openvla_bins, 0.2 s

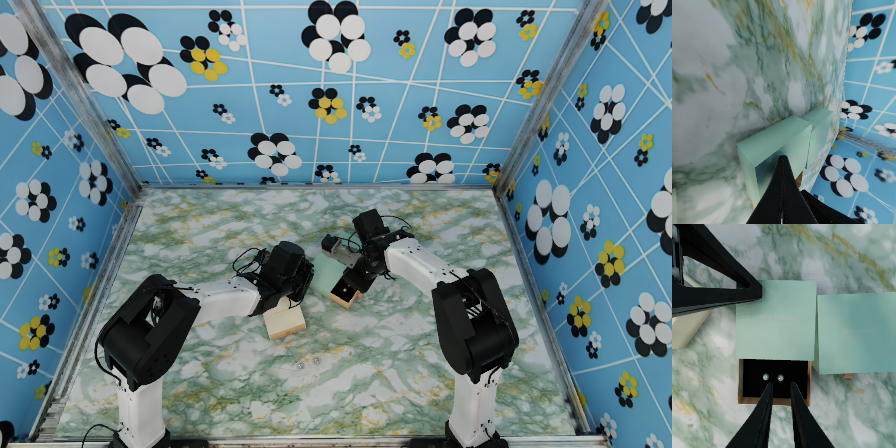R 39 137 959, -35 39 85, 53 -66 53, 19. L -68 122 985, 37 -9 92, 38 -89 -24, 0. Camera 905, 1 -61 -80

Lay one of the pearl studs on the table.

128 128 128 128 128 128 52 127 128 129 128 128 128 0
